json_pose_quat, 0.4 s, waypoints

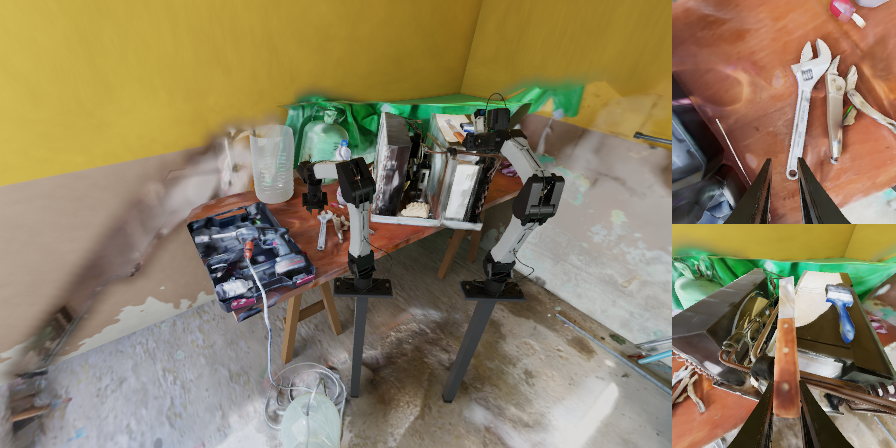R 407 -173 408, 89 18 -41, 19 -98 -1, 25. L 322 428 125, 32 5 -95, 13 -99 -1, 27. Camera -818 308 874, 82 2 -58, 3 -100 1
{"right": {"position": [0.407, -0.173, 0.408], "rotation": [0.057, -0.837, -0.075, -0.540], "gripper": 0.025}, "left": {"position": [0.322, 0.428, 0.125], "rotation": [0.015, -0.984, -0.063, -0.164], "gripper": 0.027}}

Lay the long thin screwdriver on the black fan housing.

{"right": {"position": [0.515, -0.193, 0.420], "rotation": [-0.013, -0.848, 0.016, -0.529], "gripper": 0.000}, "left": {"position": [0.325, 0.512, 0.088], "rotation": [0.100, -0.966, -0.227, -0.074], "gripper": 0.019}}
